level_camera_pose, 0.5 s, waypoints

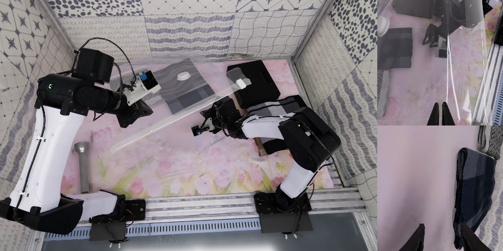R 61 793 473, -52 67 54, -33 -73 59, 43. L -120 510 325, 59 76 27, 43 -1 -90, 3. Camera 842, -1 88 48, 100 1 0
R515698368448567554467427559043 L470628331559576527543499410003

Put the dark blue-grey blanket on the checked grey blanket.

R504703392445557561472419551044 L470628331559576527543499410000
